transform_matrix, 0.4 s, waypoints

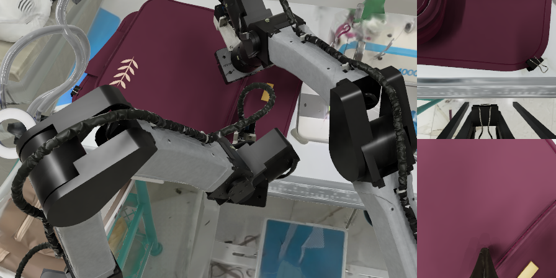R 497 103 65, 44 31 -84, 59 -81 1, 0. L 255 51 16, 50 0 -87, 1 -100 1, 24. Camera -211 28 821, 57 10 -82, 17 -99 0
right matrix: 0.681 0.585 0.440 0.497 0.496 -0.811 0.311 0.103 0.539 0.006 -0.842 0.065; gripper: 0.000
left matrix: 0.867 0.006 0.498 0.255 0.008 -1.000 -0.002 0.051 0.498 0.006 -0.867 0.016; gripper: 0.024

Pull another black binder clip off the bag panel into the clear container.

right matrix: 0.701 0.585 0.408 0.490 0.506 -0.811 0.293 0.098 0.502 0.001 -0.865 0.056
left matrix: 0.859 0.021 0.512 0.251 0.014 -1.000 0.019 0.061 0.512 -0.009 -0.859 0.016; gripper: 0.018
